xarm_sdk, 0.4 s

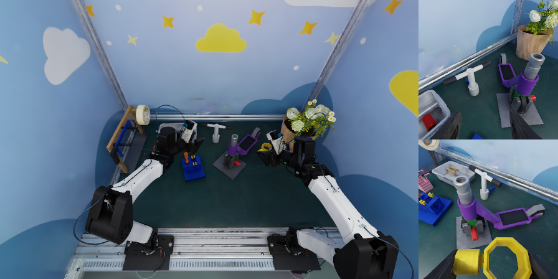R 332 -200 249, 73 50 -47, 57 -82 2, 69. L 402 106 254, 70 -66 -27, -68 -73 0, 57. Camera -142 54 870, 65 0 -76, 0 -100 0
right.set_servo_cartesian([332.5, -199.5, 248.5, 177.6, -61.9, 36.9])
right.set_gripper_position(623)
left.set_servo_cartesian([401.8, 105.6, 253.9, 179.4, -74.3, -42.6])
left.set_gripper_position(517)

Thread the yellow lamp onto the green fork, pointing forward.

right.set_servo_cartesian([350.0, -144.0, 277.0, 180.8, -59.9, 39.5])
right.set_gripper_position(558)
left.set_servo_cartesian([401.8, 105.6, 253.8, 179.3, -74.4, -42.7])
left.set_gripper_position(524)
